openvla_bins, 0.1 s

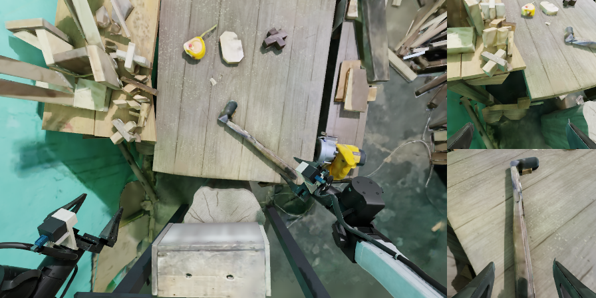R 201 58 565, -60 -55 57, 68 -73 0, 58. L -297 137 454, 30 -77 57, 94 35 -3, 92. Camera 500, -4 5 -100

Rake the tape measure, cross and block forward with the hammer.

127 127 130 129 127 127 161 128 128 128 128 128 128 255
